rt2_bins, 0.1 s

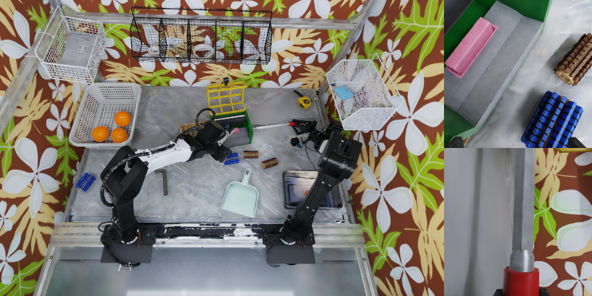R 488 -385 69, 72 66 -20, 23 5 97, 24. L 343 -50 98, 46 -45 -77, -74 -67 -4, 74. Camera -161 -26 981, 49 -2 -87, 0 -100 2

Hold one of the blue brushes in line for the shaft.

0 128 128 128 128 128 128 205 125 129 124 129 130 115 49
